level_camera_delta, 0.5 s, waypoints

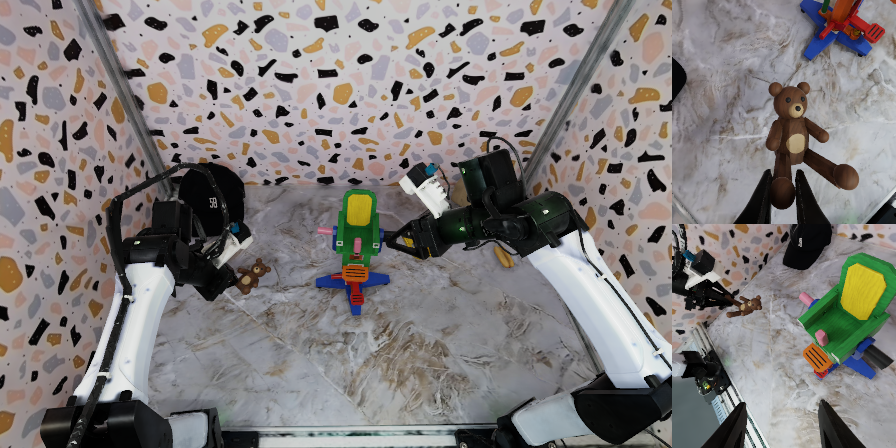R 130 517 416, -72 63 28, 60 37 71, 50. L -204 656 413, 34 86 39, 73 3 -68, 16. Camera 867, 2 76 65, 100 -3 0

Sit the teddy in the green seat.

R503499508500510500499 L538434541535484518484
